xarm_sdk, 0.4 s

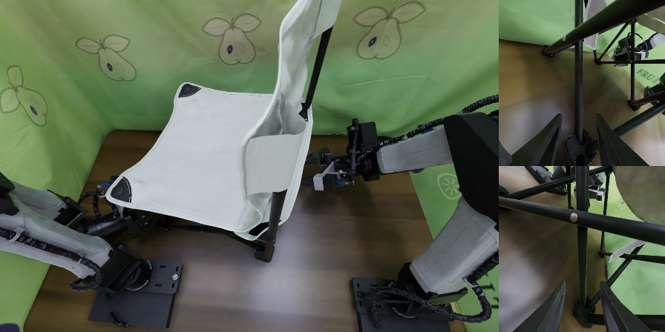R 276 -73 73, -8 97 -25, 66 24 71, 47. L 168 284 59, 61 -73 -30, -59 -67 45, 47. Camera -27 8 620, 50 8 -86, 8 -100 -4
right.set_servo_cartesian([276.0, -73.4, 73.2, 109.1, -41.1, 171.9])
right.set_gripper_position(428)
left.set_servo_cartesian([167.6, 284.3, 58.9, 123.5, -57.7, 10.8])
left.set_gripper_position(427)

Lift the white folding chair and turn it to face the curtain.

right.set_servo_cartesian([273.9, -73.6, 71.2, 109.5, -41.4, 171.4])
right.set_gripper_position(436)
left.set_gripper_position(435)
